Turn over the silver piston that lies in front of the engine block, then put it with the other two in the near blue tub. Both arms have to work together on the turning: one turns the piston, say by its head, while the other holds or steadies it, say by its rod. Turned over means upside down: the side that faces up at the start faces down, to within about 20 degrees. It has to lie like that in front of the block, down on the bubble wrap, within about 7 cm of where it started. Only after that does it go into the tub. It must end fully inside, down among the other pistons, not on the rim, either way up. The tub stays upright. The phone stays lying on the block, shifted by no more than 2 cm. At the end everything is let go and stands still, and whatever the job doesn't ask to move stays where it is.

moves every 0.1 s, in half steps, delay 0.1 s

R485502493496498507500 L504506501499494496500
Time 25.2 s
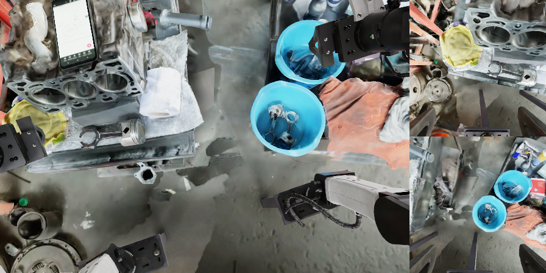C577 R560627329482587545595503532094 L417629285485592535596504529094

R471504487493496515500 L507514504499488491500
R439508473487494529500 L516530509496474480491
R413512462480490542500 L524546516493462470491
R383516446474488557500 L536564526490446457484
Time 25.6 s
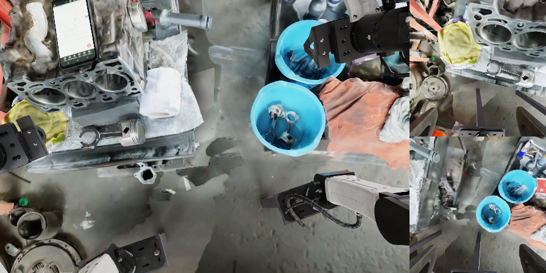C577 R554629328474587541593512534094 L418631286489594533593499537086

R362510438471488566500 L542576532490432446489
R345504432470488576500 L547584538490420438483
R338492434472488581500 L549584543491414434488
R335486438473490586500 L550584547496410440482
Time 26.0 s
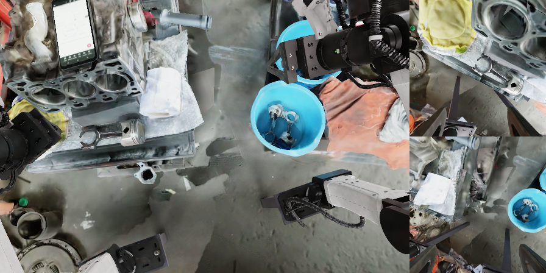C577 R536634319450583525585540536094 L422643290501597524577484562067

R334478441472488588500 L550586547498406445488
R333468443474488590500 L549584545501406456490
R335458446477488593500 L543580543503406463495
R340452441474488595500 L537564535503416476495
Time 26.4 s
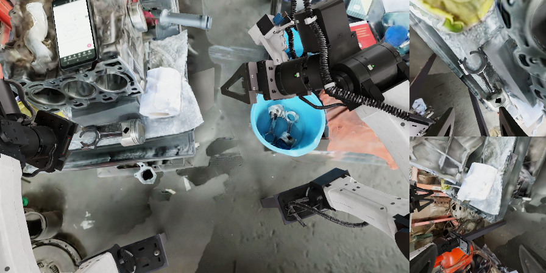C577 R511640307423564508563572530094 L427659294514596522538474589050

R346444437472488596500 L533548527505426483500
R365444443470490587500 L524524518505442491500
R381444446469492578500 L514512509506456495500
R406454454469494564500 L505500504505470497500
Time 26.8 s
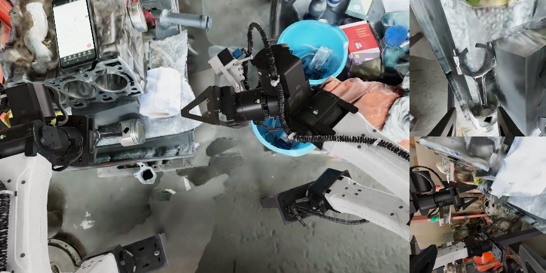C577 R487645294405531494530594514094 L433669297516595526504474596047

R427470466470494547500 L501498498503482499500
R456470486480500531500 L501494496502490501500
R476470497489502522500 L502494494501494503500
R489468501497502516500 L500494494
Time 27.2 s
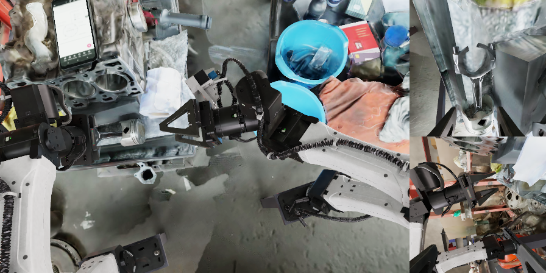C577 R479647289402517487517599499094 L432670297515595528497473596047

R493476502501502511500 L500496492
R495484503502502507500 L500496492
R495488503502502507500 L500496492
R495488503502502507500 L500494492
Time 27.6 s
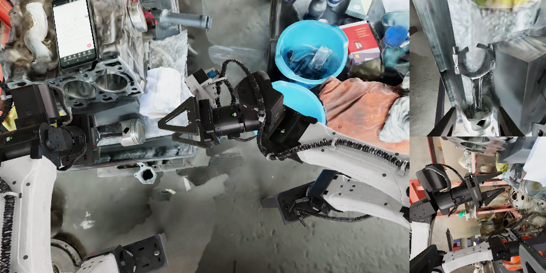C577 R478645289402514487515599498094 L432670298515595528497473596047

R495488503503502505500 L502494492
R495490503 L502494492
R497492503 L502494492
R497492503 L500494492
R497492503 L500494492
R497492503 L500496492
